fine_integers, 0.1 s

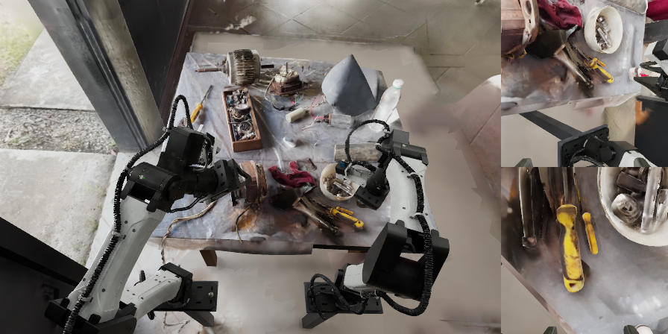R 239 -294 128, 11 4 -99, 80 -60 6, 41. L 195 60 283, 34 -64 -68, 1 -73 69, 61. Camera -154 20 884, 55 1 -83, 1 -100 -1
23851,-29360,12756,27896,14057,1804,4057,19516,6031,28268,23544,1781,4084,6134

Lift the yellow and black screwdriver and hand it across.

23344,-28429,12541,27819,13867,603,3966,19526,6038,28288,23540,1799,4087,6208
